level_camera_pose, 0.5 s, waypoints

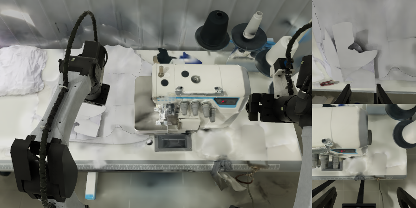R 299 570 283, 0 89 46, 100 1 -2, 93. L -192 725 384, -16 97 18, 97 19 -16, 39. Camera 879, 2 89 45, 100 -2 0
R575642321500589546600501498093 L452681346484597518597519484039

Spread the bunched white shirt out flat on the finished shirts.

L454694352478597514596524483039
